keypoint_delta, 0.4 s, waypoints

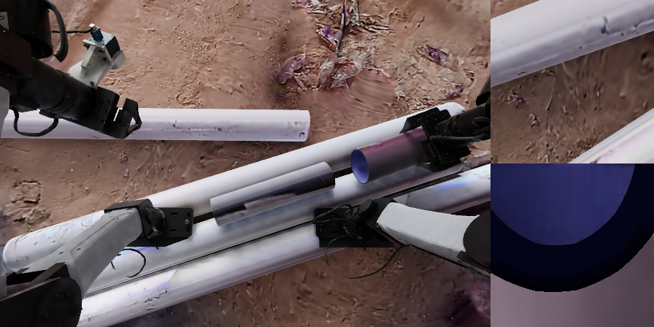R 401 548 131, -4 100 -3, 33 -2 -94, 81. L -248 425 163, 5 99 12, 94 0 -34, 94. Camera 696, 0 99 17, 100 0 0

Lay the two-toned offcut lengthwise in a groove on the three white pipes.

R501521501523498468495501544 L500500500504500498496500501
